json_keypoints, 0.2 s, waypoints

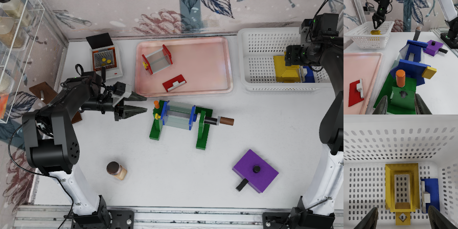R 551 -369 107, 49 0 -87, -3 -100 -1, 69. L 352 171 156, 3 -97 -24, -100 -3 0, 35. Camera -11 7 905, 40 8 -91, 2 -100 -8
{"right": {"points": [492.4, -369.3, 211.5, 552.8, -325.0, 107.7, 550.2, -413.9, 106.4]}, "left": {"points": [348.4, 287.6, 185.1, 324.5, 170.2, 156.2, 379.9, 172.1, 156.1]}}

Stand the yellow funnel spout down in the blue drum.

{"right": {"points": [504.3, -370.4, 182.4, 565.8, -326.1, 79.2, 563.6, -415.8, 78.3]}, "left": {"points": [346.8, 287.6, 185.3, 324.2, 170.1, 156.1, 379.9, 172.6, 156.3]}}
